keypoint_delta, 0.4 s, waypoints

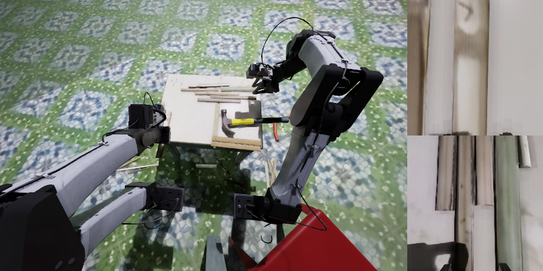R 207 501 405, -54 83 10, 5 -9 99, 36. L -196 545 217, 4 90 43, 99 0 -11, 38. Camera 560, -4 94 35, 100 4 0

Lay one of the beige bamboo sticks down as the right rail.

R502541504496493478496503487 L499509498461505492537506484
